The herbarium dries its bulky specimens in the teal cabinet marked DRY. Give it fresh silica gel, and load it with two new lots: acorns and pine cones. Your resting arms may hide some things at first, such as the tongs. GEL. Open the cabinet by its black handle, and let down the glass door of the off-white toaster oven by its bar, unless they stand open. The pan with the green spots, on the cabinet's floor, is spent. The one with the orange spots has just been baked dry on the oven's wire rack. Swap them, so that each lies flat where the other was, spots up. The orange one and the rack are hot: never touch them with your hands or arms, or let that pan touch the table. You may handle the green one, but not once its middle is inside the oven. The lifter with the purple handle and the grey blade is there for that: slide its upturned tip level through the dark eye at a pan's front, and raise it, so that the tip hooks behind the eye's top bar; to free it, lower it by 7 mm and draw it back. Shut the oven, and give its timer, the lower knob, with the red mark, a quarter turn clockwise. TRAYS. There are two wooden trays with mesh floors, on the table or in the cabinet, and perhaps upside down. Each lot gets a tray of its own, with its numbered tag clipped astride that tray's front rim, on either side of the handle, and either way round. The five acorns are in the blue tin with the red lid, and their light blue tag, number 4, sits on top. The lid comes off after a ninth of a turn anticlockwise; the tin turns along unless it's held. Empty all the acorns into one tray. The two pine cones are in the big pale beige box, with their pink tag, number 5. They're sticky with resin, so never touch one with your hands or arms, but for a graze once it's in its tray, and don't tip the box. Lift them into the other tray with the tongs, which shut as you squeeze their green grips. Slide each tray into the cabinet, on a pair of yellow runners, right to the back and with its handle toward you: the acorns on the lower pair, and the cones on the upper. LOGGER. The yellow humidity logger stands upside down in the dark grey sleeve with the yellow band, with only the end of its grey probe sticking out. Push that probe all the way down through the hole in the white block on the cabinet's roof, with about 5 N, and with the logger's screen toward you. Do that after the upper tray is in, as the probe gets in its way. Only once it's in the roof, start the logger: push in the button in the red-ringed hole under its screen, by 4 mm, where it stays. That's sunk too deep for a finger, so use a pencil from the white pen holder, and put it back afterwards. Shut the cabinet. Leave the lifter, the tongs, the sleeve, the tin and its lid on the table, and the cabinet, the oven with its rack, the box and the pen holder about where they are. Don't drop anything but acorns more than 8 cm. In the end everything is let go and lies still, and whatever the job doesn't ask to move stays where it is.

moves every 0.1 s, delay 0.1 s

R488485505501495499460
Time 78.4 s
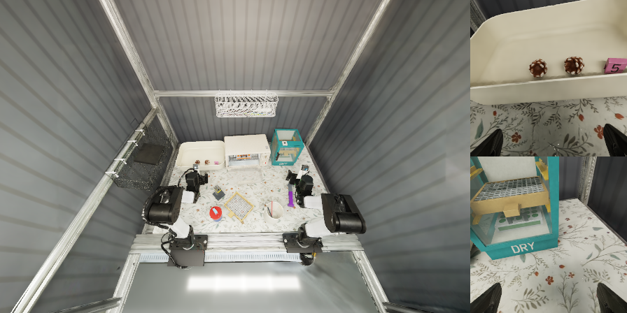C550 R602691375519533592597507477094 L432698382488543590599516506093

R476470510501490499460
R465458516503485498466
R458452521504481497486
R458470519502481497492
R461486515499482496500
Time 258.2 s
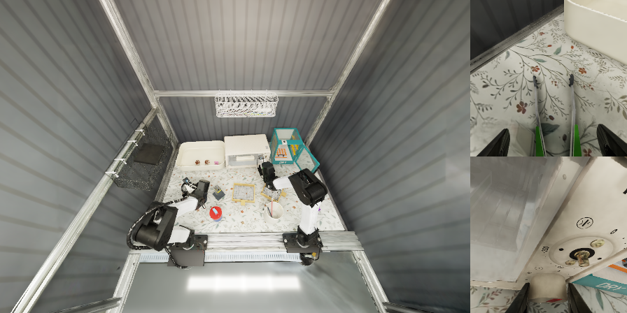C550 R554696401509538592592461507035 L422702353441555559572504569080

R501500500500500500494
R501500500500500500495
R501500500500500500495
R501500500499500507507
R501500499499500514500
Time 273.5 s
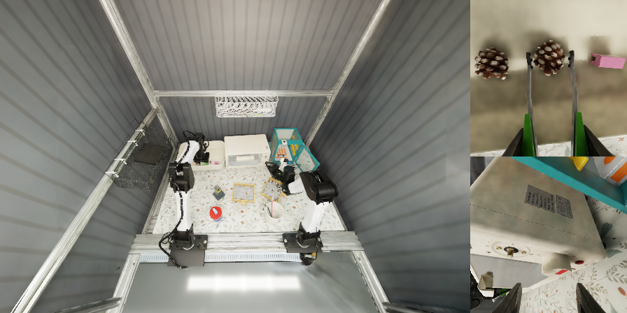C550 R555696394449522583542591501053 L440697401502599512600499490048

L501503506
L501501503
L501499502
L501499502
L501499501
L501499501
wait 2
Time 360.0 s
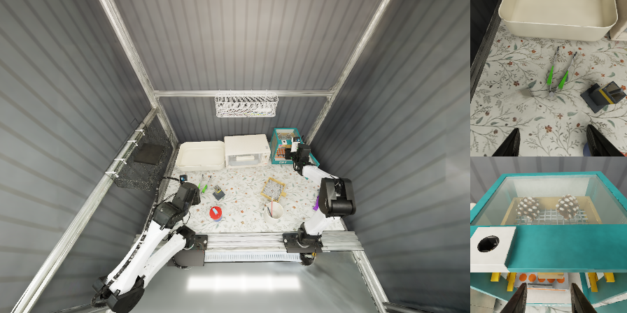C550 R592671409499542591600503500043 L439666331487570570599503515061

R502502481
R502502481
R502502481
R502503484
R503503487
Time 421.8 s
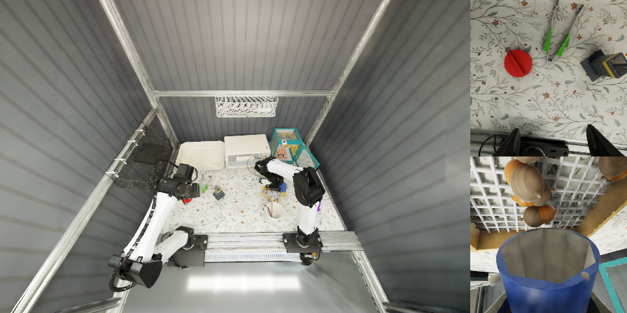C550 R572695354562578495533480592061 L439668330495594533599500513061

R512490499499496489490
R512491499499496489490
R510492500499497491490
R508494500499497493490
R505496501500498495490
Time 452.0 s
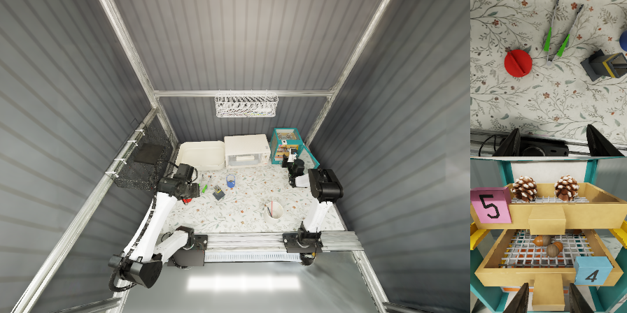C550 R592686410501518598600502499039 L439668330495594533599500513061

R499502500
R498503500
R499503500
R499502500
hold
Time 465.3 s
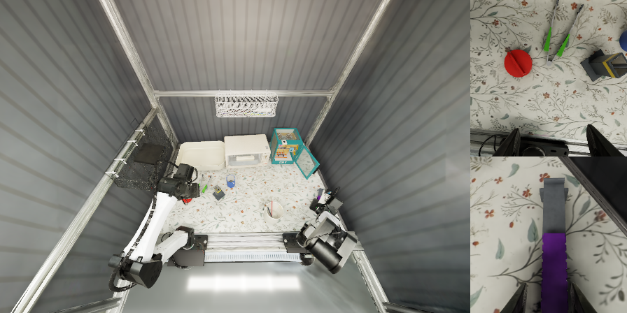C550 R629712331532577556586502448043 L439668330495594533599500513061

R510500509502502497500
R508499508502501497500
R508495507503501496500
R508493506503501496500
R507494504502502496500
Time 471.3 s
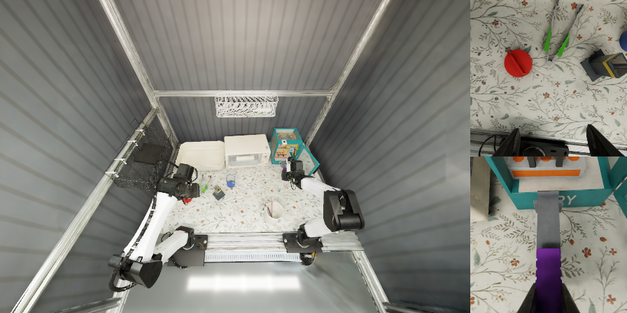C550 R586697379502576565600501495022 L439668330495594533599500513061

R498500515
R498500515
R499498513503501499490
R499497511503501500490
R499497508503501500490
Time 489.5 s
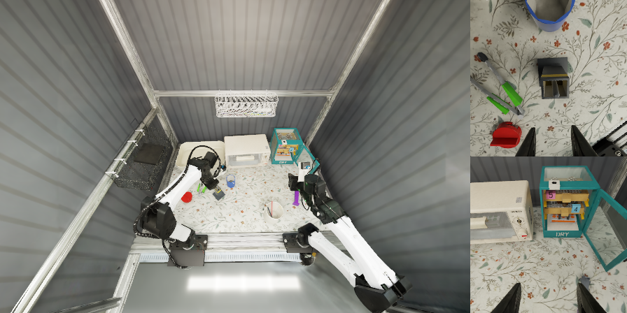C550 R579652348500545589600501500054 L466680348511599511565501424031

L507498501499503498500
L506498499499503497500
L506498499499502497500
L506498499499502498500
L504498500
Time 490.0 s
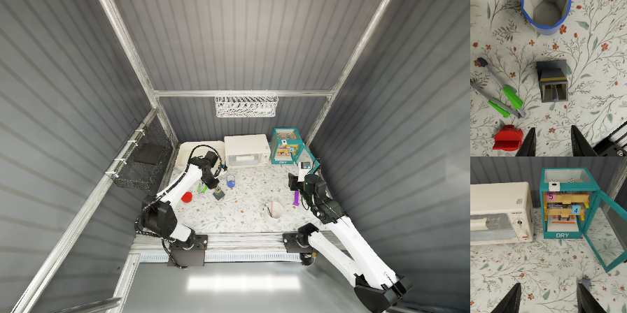C550 R579652348500544590600501500054 L467680348513599511563501422031

L503499499
hold
hold
hold
hold
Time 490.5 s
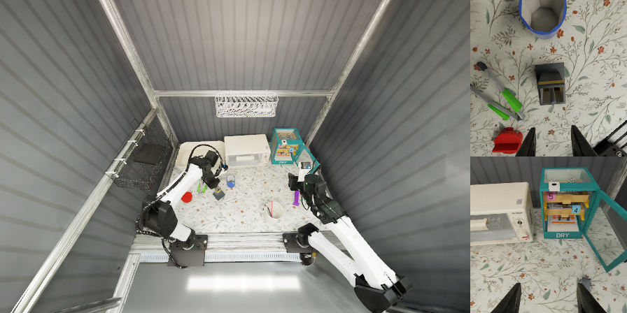C550 R579652348500544590600502499054 L469679349514598511562500421031

hold
L503510502500498500500
L506518504500496500500
L505519504500495500500
L504521504500495500500
L502518505501495500500
L502518505501496500500
L501517505501497501500
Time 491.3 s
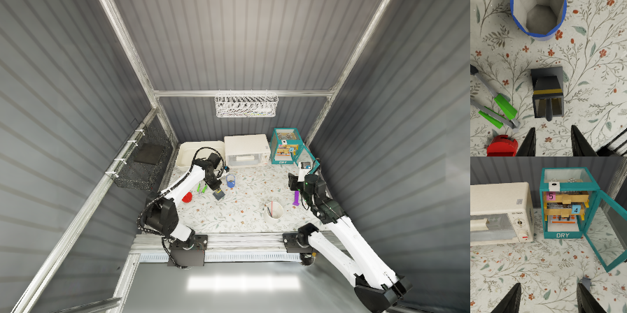C550 R579652348500544590600502499054 L471685349514599510563499422031

L501514504501497501500
L500513504501497501500
L499513503501497501500
L498514503501497501500
L498513502501497501500
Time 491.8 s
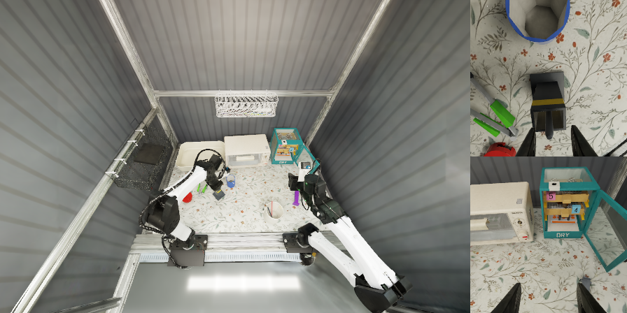C550 R579652348500544590600502499054 L472689350514598510563499423031

L498510502501497501500
L498507502
L498506502
L497506501
L497505500
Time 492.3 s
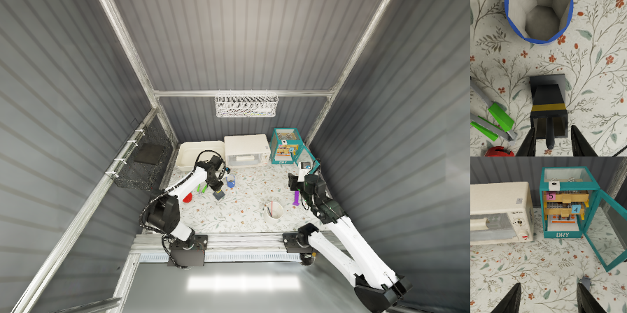C550 R579652348500544590600502499054 L472691350514598511564499423031

L498503500
L498501501
hold
hold
hold
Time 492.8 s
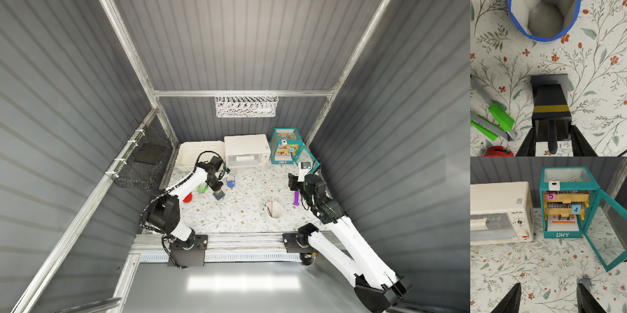C550 R579652348500544590600502499054 L471692351513598511565500424031

hold
L500500500500500500470
L500500499500500500470
L500500499500500500489
L500500500500500500494
L500500500500500500494
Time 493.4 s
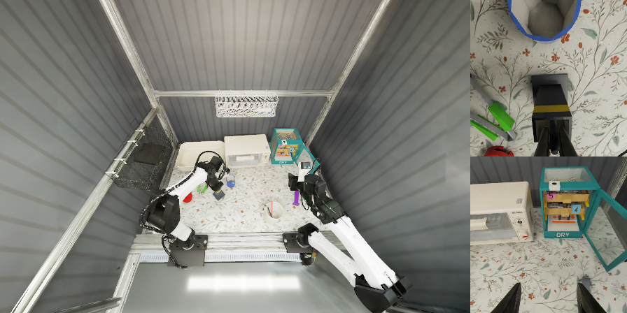C550 R579652348500544590600502499054 L471692351513598512565500424007

L500500500500500500494
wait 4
L500491499
L500483499
L500474500
L501467501
L500464500
L500465499
L500465498
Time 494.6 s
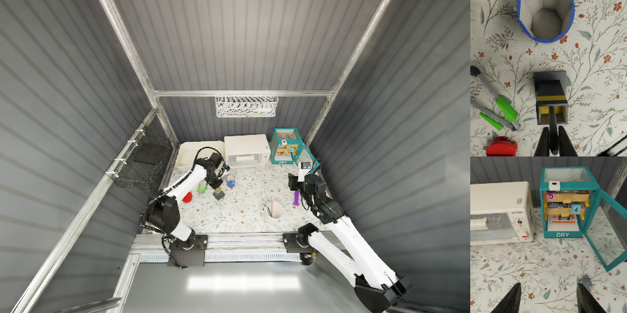C550 R579652348500544590600502499054 L471684351513599511565500424007

L500465498
L500465498
L500465498
L500466498
L500468498
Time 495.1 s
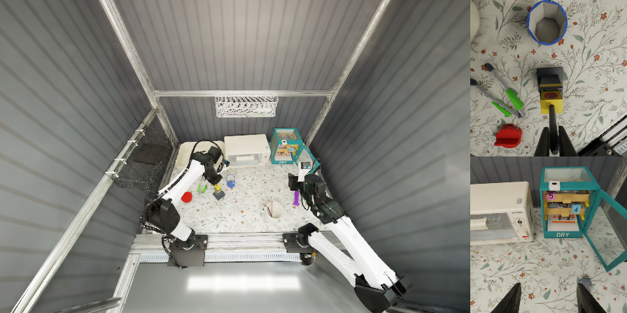C550 R579652348500544590600502499054 L471673351513598512566501424008

L500478498
L500487497
L499494496
L500495497
L501495499
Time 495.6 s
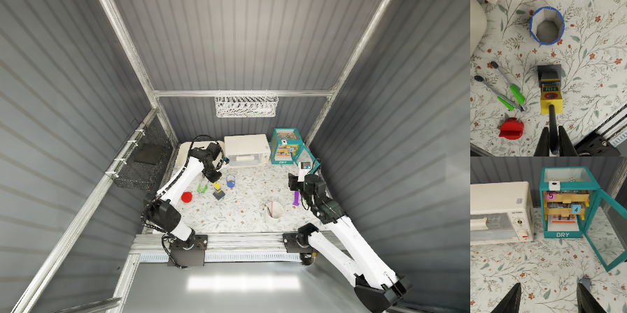C550 R579652348500544590600502499054 L471667350513599511566500425008

L501494500
L501494501
L501496501
L501498500
hold
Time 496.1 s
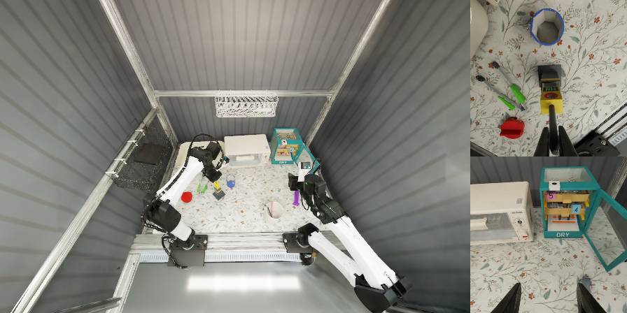C550 R579652348500544590600502499054 L471666351513598512566501424008

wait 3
R491500501493499504500 L509488499507501497494
R481499502487499508500 L516476498515501495494
R474497503482500512500 L524474497522501493494
R473500501479501514500 L526475498527499491494
R475503498478502514500 L526485500528498491494
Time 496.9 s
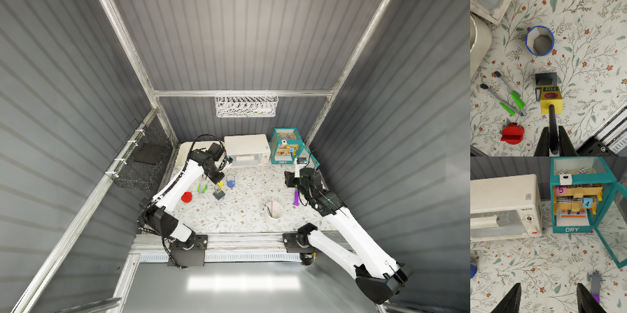C550 R571650351493557582600510501054 L479660347519595525562508422008

R475505496477502514500 L528492505528496491494
R475504495477502515500 L530494509529495490494
R475504495476502515500 L531491512531495488494
R474504494475502515500 L531487513532495487494
R474505493475502515500 L531484514533494486494
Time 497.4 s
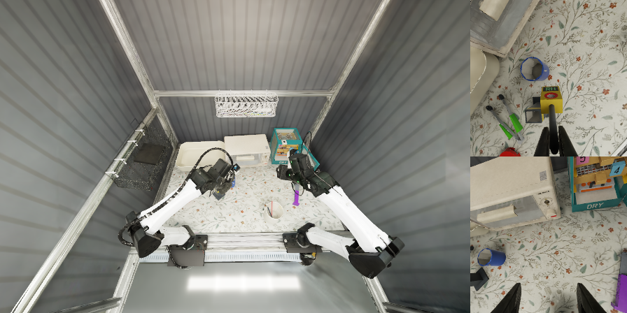C550 R561649353484573567597525496054 L489661343527584547561523424008

R474504492475501514500 L532481514534494485494
R474504492475501514500 L531481513534494485494
R473503492474501514500 L531478512534493484494
R473503492474501514500 L530475512534493483494
R474503492474501514500 L530473511534493482494
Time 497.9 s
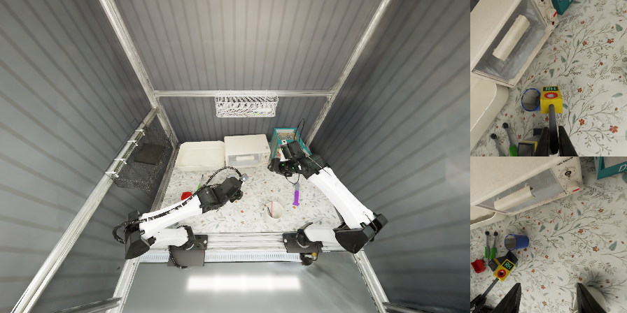C550 R550648354470584545591539487054 L502662340535562570561541433008

R474503491474501514500 L528472510534494482494
R475502492474501514500 L528473508534494482494
R475501492474501514500 L527474507533495483494
R484501491480501510500 L517473507526494485494
R493502490486501506500 L514470506524495485494
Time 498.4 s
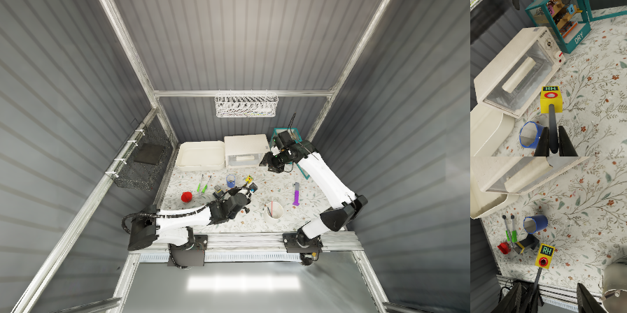C550 R538648355456587522584549475054 L515662339542531585566554448008

R500502489491501502500 L511469504523495484494
R502501493494501501500 L511477501521496486494
R503501496496501500500 L505482501516496489494
R503502497496501500500 L501480501515496489494
R502503498497501500500 L499480501514497489494
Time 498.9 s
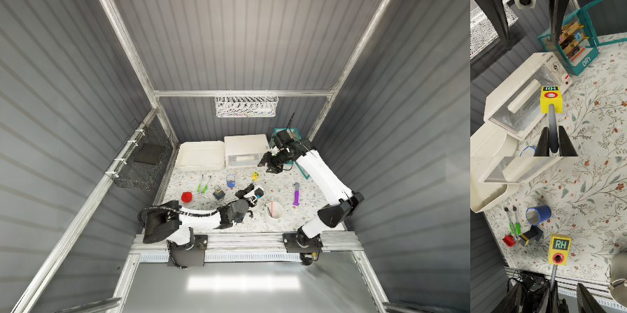C550 R537647353452587515582550471054 L522659340543508590572557461008

R501502499 L500487499513497490494
L500491498512498492494
L500490498512498491494
L498488498512498491494
L495488498509498492494
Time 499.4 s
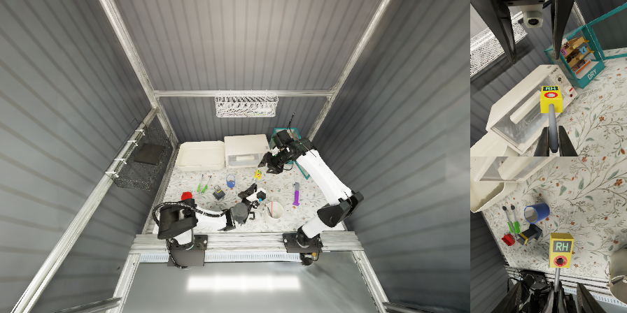C550 R537648352453587513582549469054 L526659339543495590575558468008

L492487498507498493494
L491488498504498494494
L491492499503498496494
L492496499502499497494
L492496499502499498494
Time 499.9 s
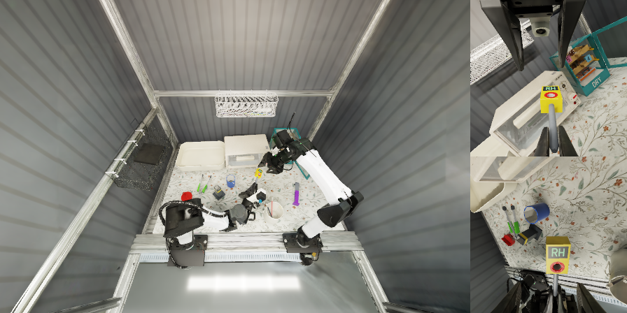C550 R537648352453587513582549469054 L526657339541489590577556471008

L493497499
L496496500
L497496500
L499497500
hold
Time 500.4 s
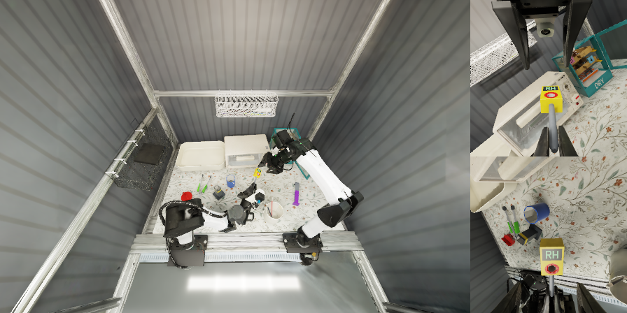C550 R537648352453587513582549469054 L524656339541487591579556473008

hold
hold
R495511502
R490519503500499501500
R489523503
R488518504
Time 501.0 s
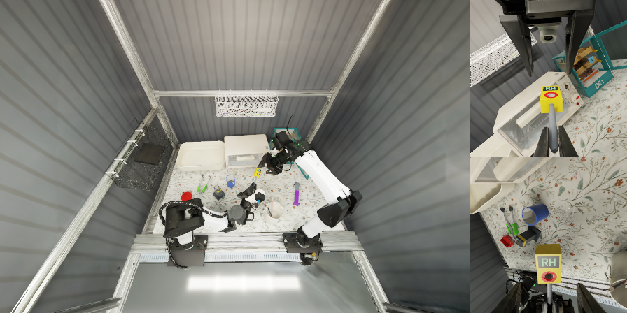C550 R537653353453588512582548468054 L524656339540487591579556473008

R487513504
R488511503501499502500
R490511502
R491510501
R491511500
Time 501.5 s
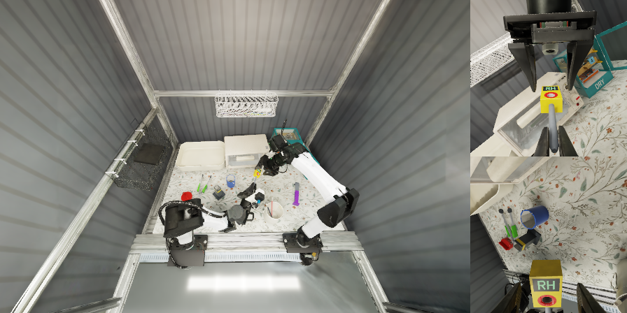C550 R534657355452587513581550469054 L524656339540487591579555473008

R491512500
R492512500
R493511500500499501500
R494508499
R495505498
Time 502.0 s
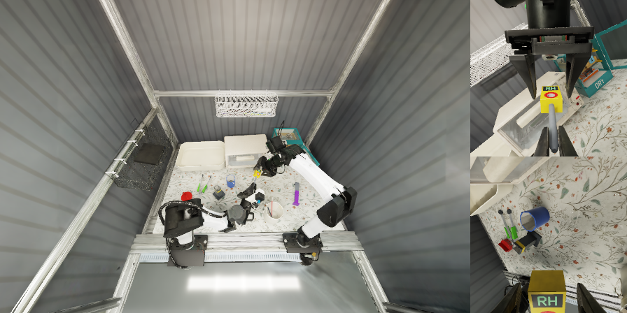C550 R532660356451586513581550469054 L524656339541487591578556473008

R495502497
R496502496
R496503496
R497502496
R498500498
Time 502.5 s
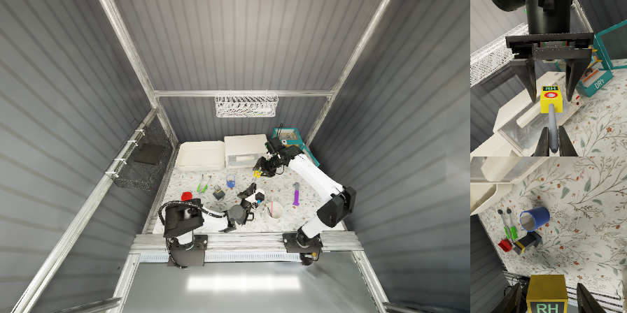C550 R531661356451586513581550469054 L524656339541487591578556473008

hold
hold
hold
R500499499500500500460
R500499499500500500460
R500499499500500500464
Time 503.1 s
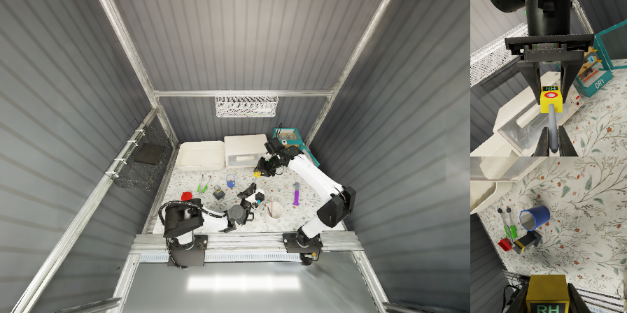C550 R531661355451586512581551469033 L524656339541487591578556473008

R501499500500500500471
R501499500500500500471
R501499499500500500471
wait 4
L500500500500500499519
L500500500500500499519
L500500500500500500515
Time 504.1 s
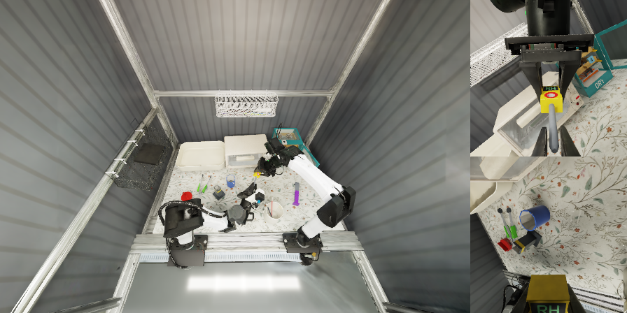C550 R531661355451586512581550469030 L524656339541487591578556473018

hold
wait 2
L494503487499500499500
L488505473497500499500
L483508461496499499500
L485506473497498499500
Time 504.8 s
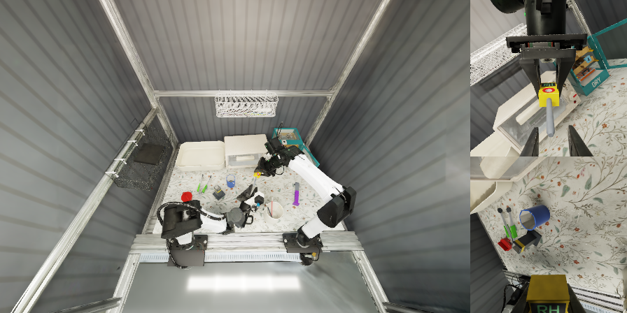C550 R531661355451586512581551469030 L523657333542488590578555471025

L488510483490496497535
L490514487483495497535
R506492508507501496490 L482514488478492495519
R512483516515502493490 L477513490475490495500
R518477522520503491490 L466513498478486497500
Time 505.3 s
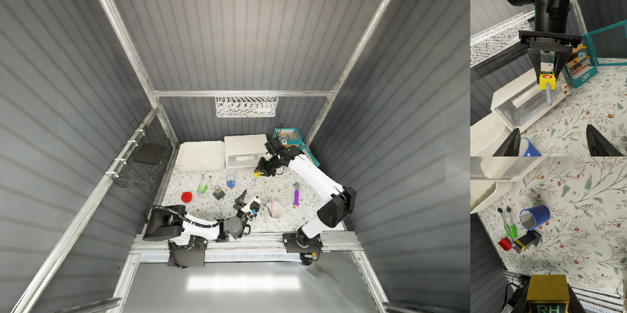C550 R532660355452587514581550470030 L518655324540500592584540464061

R520473527523503490490 L456515503481485500500
R520474529522503490490 L452517505484485503500
R520477532522503490490 L450514506487485504500
R521479534521503490490 L449509508490485504500
R523478535522503490490 L446507509491485504500
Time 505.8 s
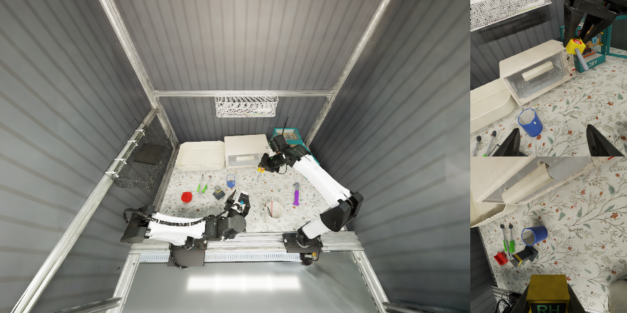C550 R538654362461586533586547479030 L503654325528517595591527468061

R518480530518503492490 L456506508494488504500
R519478531519502493490 L456504508494488504500
R521476533520502493490 L454504508494488504500
R525474537522503492490 L448501510493486503500
R519478530519503493490 L459501507494490503500
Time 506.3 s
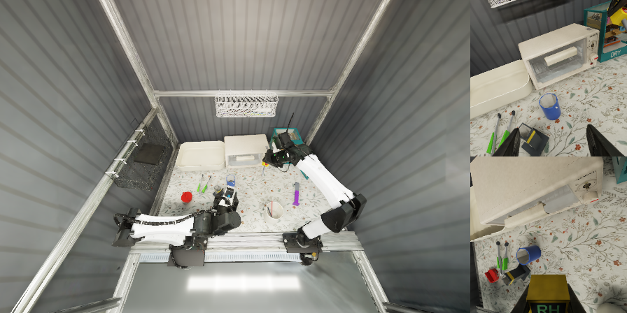C550 R544650369467583546589544484030 L489655328516524596594524478061

R518479530519502492490 L460504505493490503500
R520480532519503492490 L458508504492490504500
R525480536520503491490 L451507505490488504500
R521483530516503492490 L461505503492491503500
R521482531518503491490 L461507501490490503500
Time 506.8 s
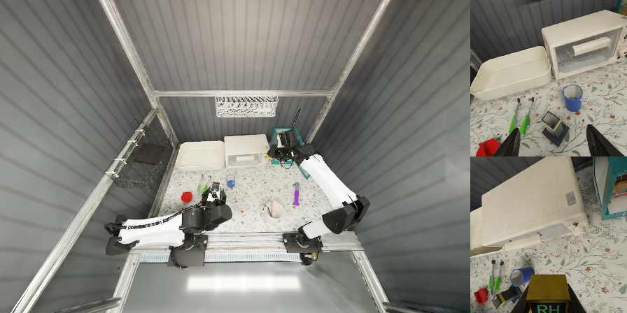C550 R551645378474575561591540490030 L473654331504532595597521489061

R522479532520503491490 L459512499488490503500
R524478535521504491490 L454513500487488503500
R530474539523505490490 L452514497485488501500
R530470542525504489490 L454516494483488500500
R526472537523504490490 L463516493484491501500
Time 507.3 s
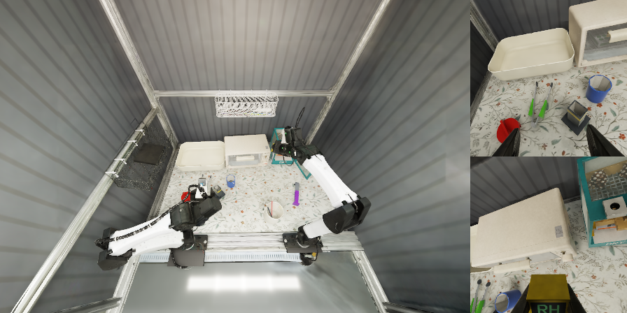C550 R559641387481565573594533495030 L457657332491544589599517501061

R527470538524504490490 L468518491484492499500
R528470539525504489490 L471520491482493497500
R526472536523504490490 L475517491484494498500
R527471538524504490490 L479517494484497494500
R526470540526504489490 L484516497484499490500
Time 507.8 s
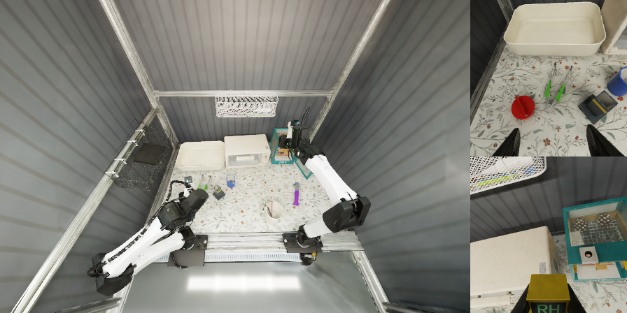C550 R569634398489548587597524499030 L443662331483559579599509514061

R522476535522504491490 L488513499487500491500
R522479536523504490490 L501508500491505494500
R522478535524504489490 L510504500495509498500
R519481530521504491490 L508502500497506499500
R517483527522504491490 L503500500498503500500
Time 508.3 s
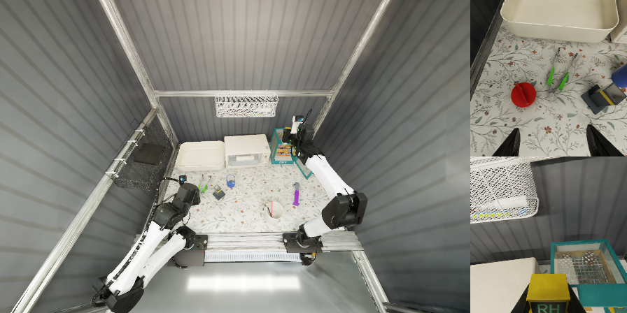C550 R577628408495528596599513501030 L439666331487570571599502516061

R515484525525504490490
R512493520521503492490
R510500516516503494490
R506501511512503496490
R505496508510502498490
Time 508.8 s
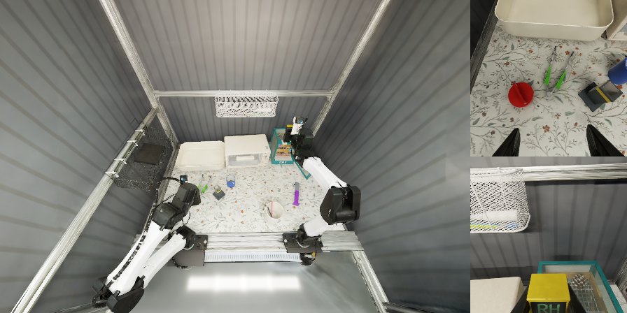C550 R581629414499511599600504501030 L440666331489570570599501513061

R504498508508502499490
R504502507506502499490
R504507507504502499490
R504511507503502499490
R504511507503502500490
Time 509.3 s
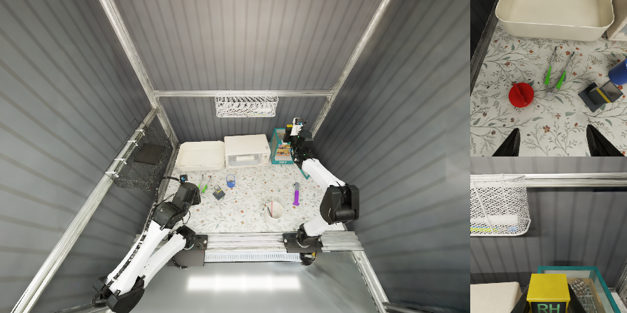C550 R581629414499506600600502501030 L440666331489570570599502514061

R504509507503502500490
R505506507503502500490
R504503507503502500490
R504502507503502500490
R504502507503502500490
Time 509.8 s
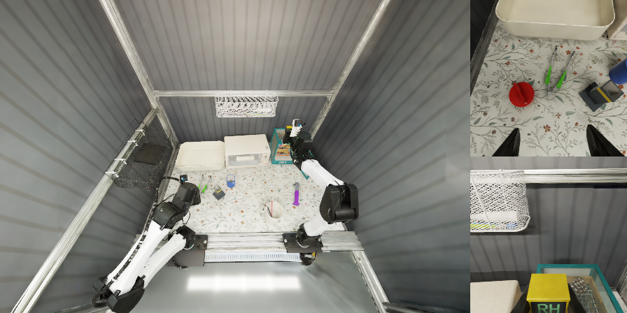C550 R581631415499505600600502501030 L439666331489571570599502514061

R504503507503502500490
R504503505
R503501503
R502498501
R501497500
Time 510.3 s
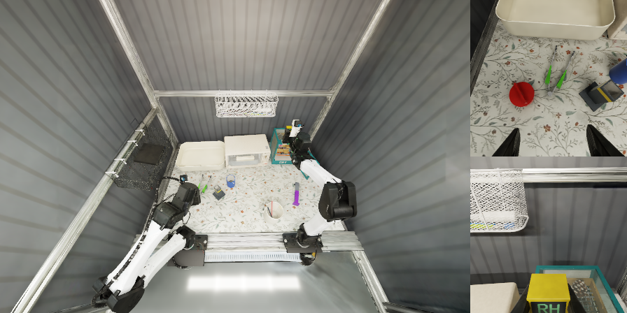C550 R581632416499503600600503501030 L439666331489571570599502514061

hold
hold
hold
hold
hold
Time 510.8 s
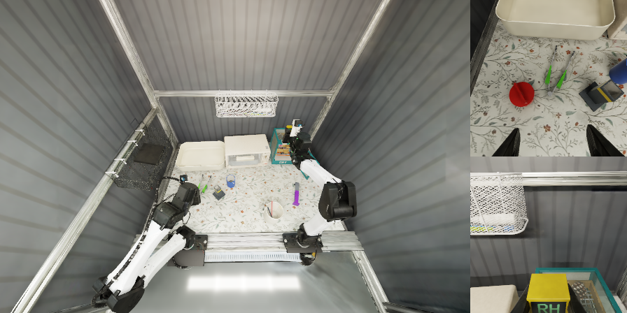C550 R582631416500502600600502500030 L439666331489571570599502514061

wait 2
R501505500
R502508500501500500490
R502512501
R502513501502500500490
R501511501
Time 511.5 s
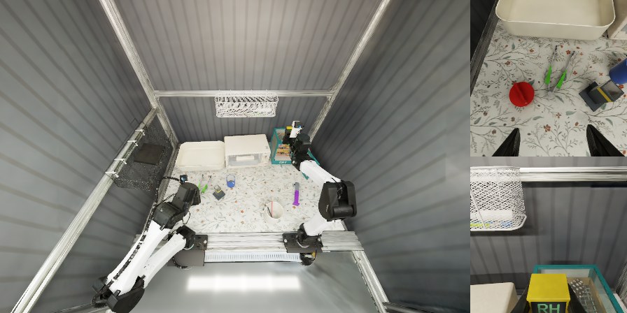C550 R582635416500503600600502499030 L439666331489571570599502514061

R500508500
R500506500
R500508500
R500511501
R500513501
